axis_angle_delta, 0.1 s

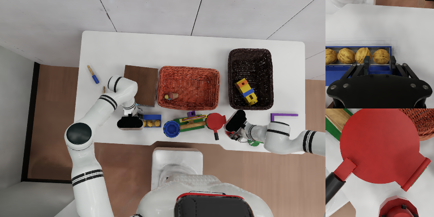R 256 -222 82, 0 0 -100, 81 -58 0, 48. L 276 254 61, -35 -2 -94, -5 100 0, 33. Camera 275 115 955, 8 1 -100, 5 -100 -1

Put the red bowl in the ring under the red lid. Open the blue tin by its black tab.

right position: 0.0 0.0 0.0; gripper: 0.3
left position: 0.9 -0.3 0.3; rotation: -0.88 0.11 -0.47 0.2; gripper: 3.4
